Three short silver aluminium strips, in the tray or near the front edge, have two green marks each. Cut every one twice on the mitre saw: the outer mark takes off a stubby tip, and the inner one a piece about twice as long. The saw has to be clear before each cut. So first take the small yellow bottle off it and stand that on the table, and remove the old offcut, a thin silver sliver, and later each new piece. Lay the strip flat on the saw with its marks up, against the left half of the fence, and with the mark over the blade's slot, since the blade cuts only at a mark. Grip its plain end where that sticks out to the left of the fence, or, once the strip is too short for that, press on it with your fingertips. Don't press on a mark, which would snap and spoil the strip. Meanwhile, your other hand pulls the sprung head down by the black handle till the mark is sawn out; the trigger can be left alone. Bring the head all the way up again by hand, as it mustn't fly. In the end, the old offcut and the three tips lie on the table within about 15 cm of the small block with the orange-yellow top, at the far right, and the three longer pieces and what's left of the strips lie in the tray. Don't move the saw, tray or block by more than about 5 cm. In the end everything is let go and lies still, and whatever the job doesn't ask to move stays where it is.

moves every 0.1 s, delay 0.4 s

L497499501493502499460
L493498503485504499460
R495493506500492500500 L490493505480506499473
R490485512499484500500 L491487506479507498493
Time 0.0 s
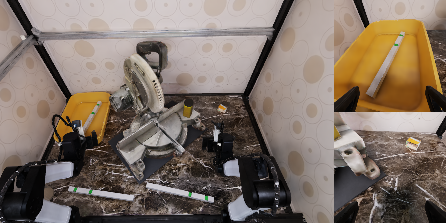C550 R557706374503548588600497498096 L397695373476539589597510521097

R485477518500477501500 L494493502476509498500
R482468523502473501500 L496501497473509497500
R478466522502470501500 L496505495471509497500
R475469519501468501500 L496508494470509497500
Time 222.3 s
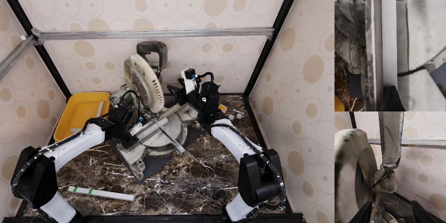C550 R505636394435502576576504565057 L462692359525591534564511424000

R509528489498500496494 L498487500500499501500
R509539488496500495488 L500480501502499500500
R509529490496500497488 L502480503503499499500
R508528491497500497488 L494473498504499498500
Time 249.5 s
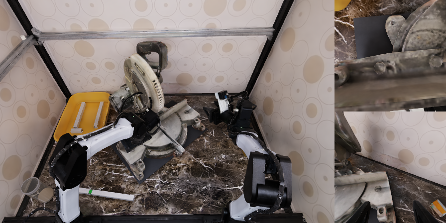C550 R548668392451527583586502551061 L461697362476592531580501560082

L500496499500500500460
L500496499501500500460
L500496500501499500460
L500496500
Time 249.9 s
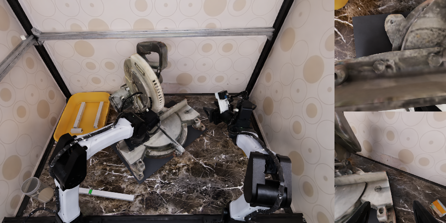C550 R548668392451527583586502551061 L462697362477592531580500560058

L500496500
L500496500
L500496501
L500497502
L501497502
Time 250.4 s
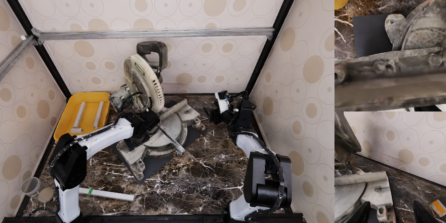C550 R548668392451527583586502551061 L462697362477592531580500560058

L501498502
L501498502
hold
hold
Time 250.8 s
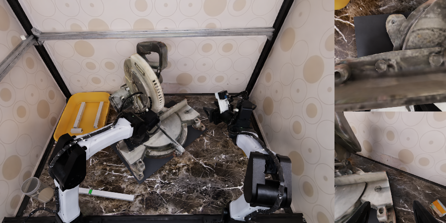C550 R548668392451527583586502551061 L461697362477592530580500560058

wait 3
L499484494
L499467488
L487452482500502500490
L475444476500504500490
L461460485499507501490
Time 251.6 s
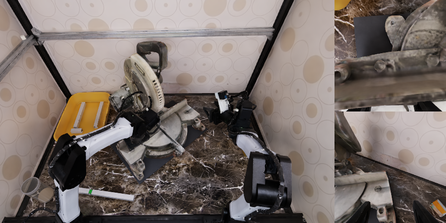C550 R548668392451527583586502551061 L462696362477592531580500560058

L456478497498510503490
L453498509496511504490
L470511508494511505490
L477513511495513503490
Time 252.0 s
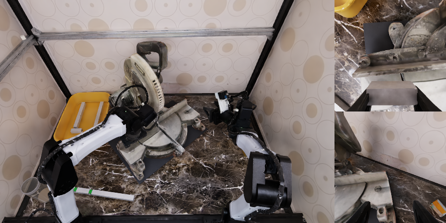C550 R548668392451527583586502551061 L459680358480592534581496559058

L478511514497515500490
L471510518498516499490
L477507515499513498490
L481508518499515498490
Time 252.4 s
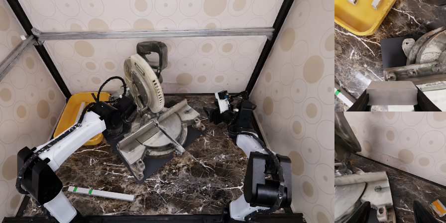C550 R548668392451527583586502551061 L443675360478591535583499556058

L483512520499517498490
L478516523499518498490
L482514519499514498490
L485514521500515498490
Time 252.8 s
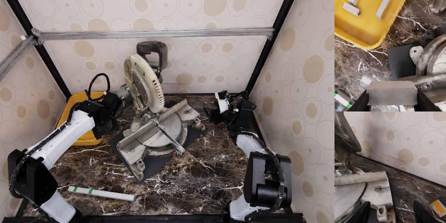C550 R548668392451527583586502551061 L432676364479592535587501549058

L485516524501516497490
L480521528500517497490
L484521523500514498490
L486524525499515498490
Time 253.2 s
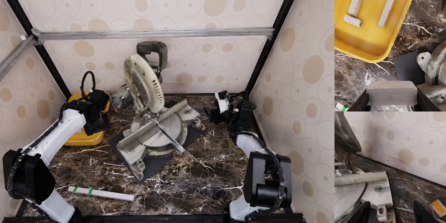C550 R548668392451527583586502551061 L423678369482592535592503540058

L485526527499516498490
L480528531499517497490
L484523527500514497490
L485520529502515497490
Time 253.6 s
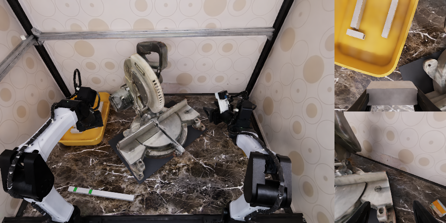C550 R548668392451527583586502551061 L414679375486592537595502532058

L485517533503516497490
L480518538504517497490
L484517531503513497490
L490527525503512497490
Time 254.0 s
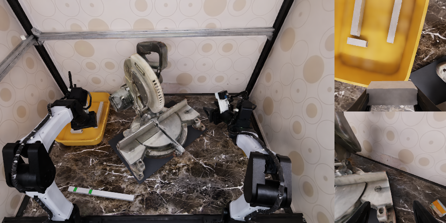C550 R548668392451527583586502551061 L405686379489593535597503523058

L496534523503512497490
L497544524503512496490
L499553518502509496490
L500553512501506496490
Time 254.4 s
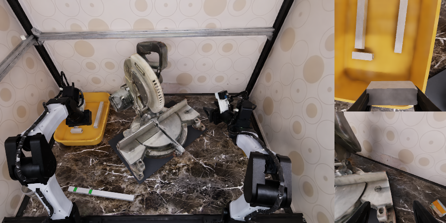C550 R548668392451527583586502551061 L397690385492593535599503514058

L505545509502505496490
L507535511503505496490
L507530511504504496490
L506526509503504496490
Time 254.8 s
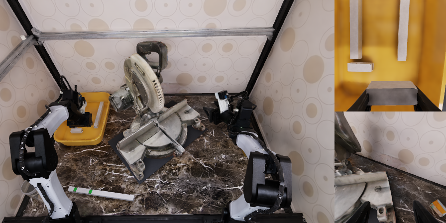C550 R548668392451527583586502551061 L394700389495593536600503507058

L506526507502504496490
L507525506501504496490
L507526504501503496490
L507527503500503496490
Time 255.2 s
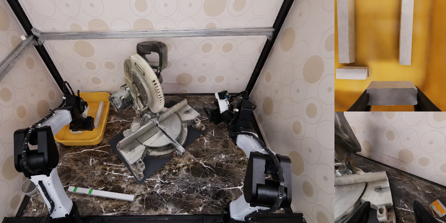C550 R548668392451527583586502551061 L394707390495593537600503506058

L507527502500503496490
L507527503500503496490
L507524502500503496490
L507521502500503496490
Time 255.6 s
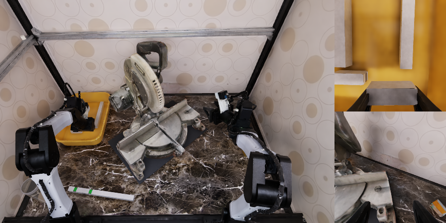C550 R548668392451527583586502551061 L394710391495592538600503506058

L507519502500503496490
L507518502500503496490
L506516501500503497490
L504509501500502498490
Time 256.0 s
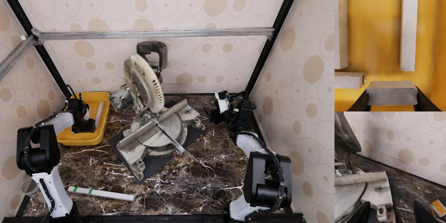C550 R548668392451527583586502551061 L394712391495592538600503506058

L502501502
L501498503
L500498501
hold
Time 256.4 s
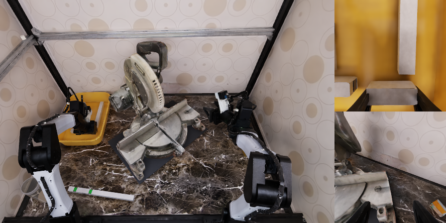C550 R548668392451527583586502551061 L395717391498593537600500504058

hold
hold
L499499499500500500515
L500499499500500500515
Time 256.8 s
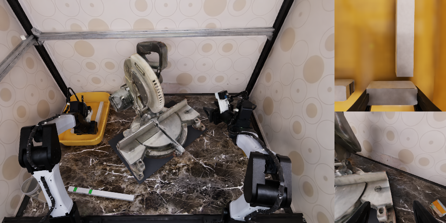C550 R548668392451527583586502551061 L396717391499592538600500503058

L500499499500500500514
hold
hold
hold
L500482499
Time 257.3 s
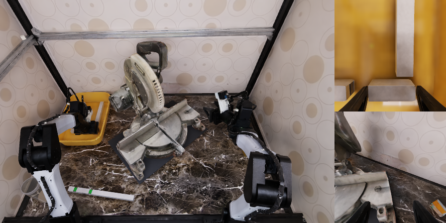C550 R548668392451527583586502551061 L396717392499592538600500503071

L500465499
L500443499
L499423502
L504423491502495499500
L509436475498490498500
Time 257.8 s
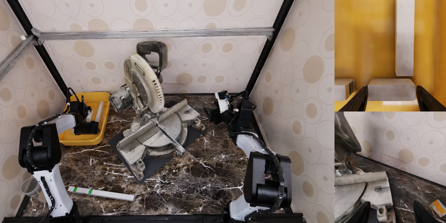C550 R548668392451527583586502551061 L396717391499593537600499503072

L515465458493484496500
L517484451491480495500
L514496460492482496500
L512500458492480496500
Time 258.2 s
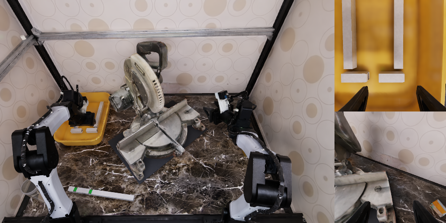C550 R548668392451527583586502551061 L396698392499591541600499504072

L511499459493478497500
L509497464495481498500
L511494463496480498479
L511494462496477497479
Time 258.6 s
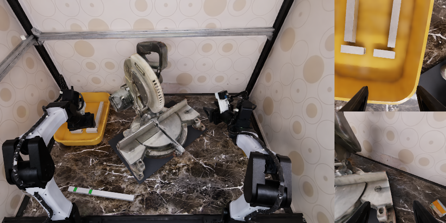C550 R548668392451527583586502551061 L401691381499594535598495519072

L509497465495480498488
L510497462495479498500
L510498460494477498500
L507499463495480499500
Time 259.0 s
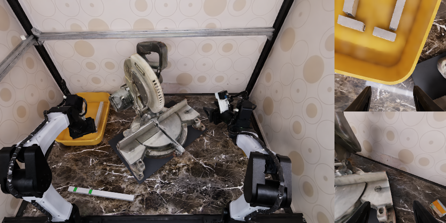C550 R548668392451527583586502551061 L406691371497595530593492535057

L508497461494479498500
L509498459494478498500
L507499463494481499500
L508499459494479499500
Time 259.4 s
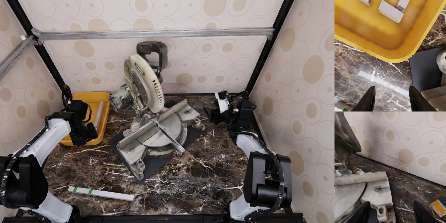C550 R548668392451527583586502551061 L410691361496597525585490551051

L508499457493477499500
L507500461494480499500
L507499459493479499500
L507500457493477499500
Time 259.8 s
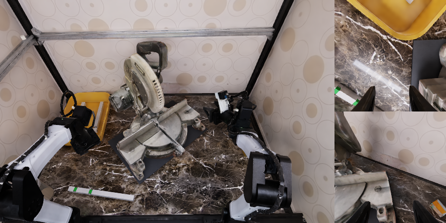C550 R548668392451527583586502551061 L414691351496598521575489565051

L506500461493480500500
L507500458492479499500
L508500456492477499500
L507501460492480499500
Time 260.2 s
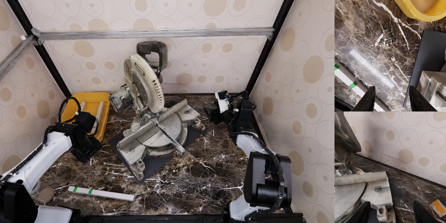C550 R548668392451527583586502551061 L419690341497599516563489577051

L507500458492479498500
L506501460492479498500
L507501459491480499500
L503501468492485500500
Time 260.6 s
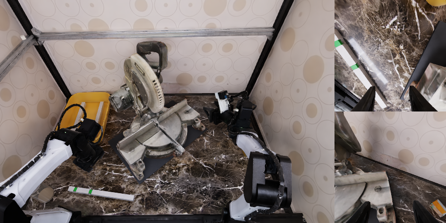C550 R548668392451527583586502551061 L423690332498599513549490587051

L501501472493486501500
L499502474493487501500
L500501474493489501500
L498500476494490501500
